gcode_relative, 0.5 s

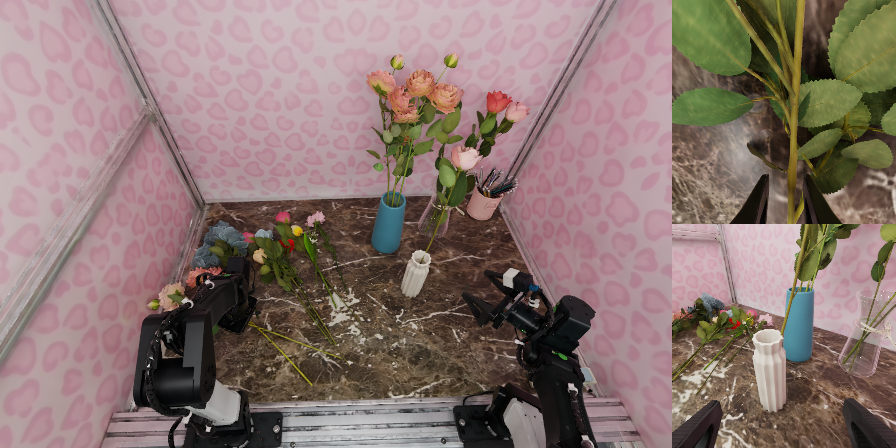R 251 -272 205, 78 61 -10, 62 -79 0, 89. L 253 341 24, 6 19 -98, 94 -33 0, 26. Camera -96 71 876, 63 -1 -77, -3 -100 -1

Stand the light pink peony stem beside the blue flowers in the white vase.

T2 G91 G1 X0.0 Y0.2 Z-0.8 A0.0 B0.0 C0.0 S0.0
